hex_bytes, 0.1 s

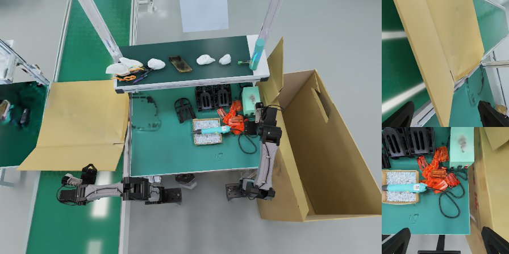R 256 1123 409, -5 89 46, 100 2 6, 92. L -583 1226 205, -25 63 73, 31 -67 68, 84. Camera 1437, -5 94 34, 100 5 0

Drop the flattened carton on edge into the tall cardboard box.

80080080080080080000087778D8597FE83D77C21D
